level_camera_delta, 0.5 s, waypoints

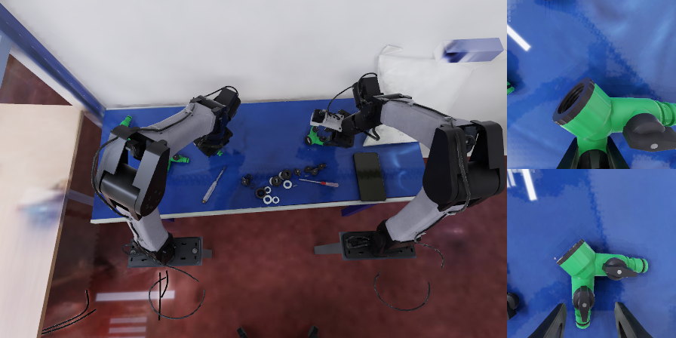R 240 762 369, -41 90 11, 23 -1 97, 48. L -129 765 333, -15 98 9, 67 3 74, 21. Camera 802, 0 95 32, 100 0 0

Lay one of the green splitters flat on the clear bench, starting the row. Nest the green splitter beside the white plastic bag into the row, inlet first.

R490525495498502498499 L495518502500499501479
